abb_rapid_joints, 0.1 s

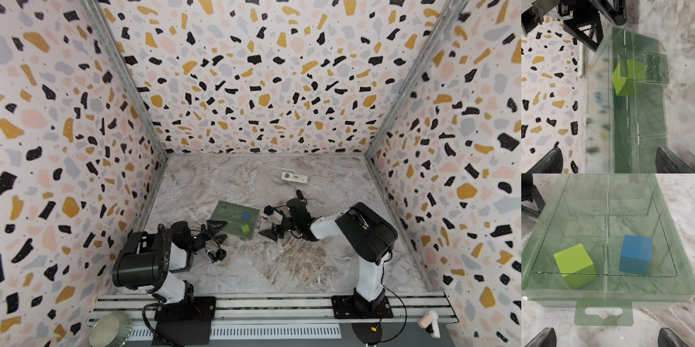R joints 36 111 45 30 -34 -20, 299 32 34, 21 85 -48, 97 -25 -2, 73. L joints 6 91 7 52 57 104, 265 193 60, 56 -78 -29, -35 9 -93, 68. Camera -129 50 868, 65 -1 -76, -1 -100 0
T_ROB_R: MoveAbsJ [35.8,111.4,44.8,29.8,-34.4,-20.5], vmax, fine, tool0;
T_ROB_R: g_MoveTo 73.2;
T_ROB_L: MoveAbsJ [6.2,90.7,6.8,52.3,56.7,103.5], vmax, fine, tool0;
T_ROB_L: g_MoveTo 68.5;

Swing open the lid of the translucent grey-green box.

T_ROB_R: MoveAbsJ [36.9,113.7,46.7,31.8,-32.8,-18.8], vmax, fine, tool0;
T_ROB_R: g_MoveTo 72.6;
T_ROB_L: MoveAbsJ [4.9,90.2,8.4,54.1,54.4,101.0], vmax, fine, tool0;
T_ROB_L: g_MoveTo 68.0;
